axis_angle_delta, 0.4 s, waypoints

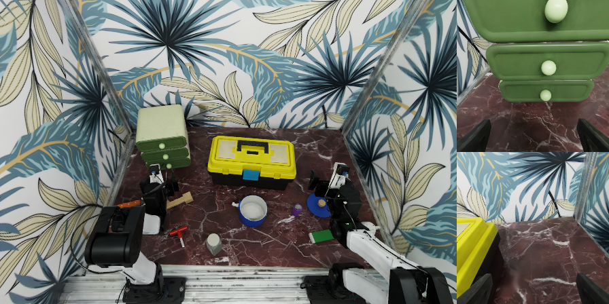R 350 -315 180, 97 -8 -21, -9 -99 -7, 89. L 390 333 105, 94 17 -29, 18 -98 -2, 89. Camera -102 68 904, 61 -2 -79, -1 -100 1

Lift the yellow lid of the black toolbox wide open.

right position: -0.9 2.6 0.6; rotation: -0.14 0.08 0.99 7.0
left position: -0.5 -2.3 0.4; rotation: 0.00 0.00 -1.00 5.7
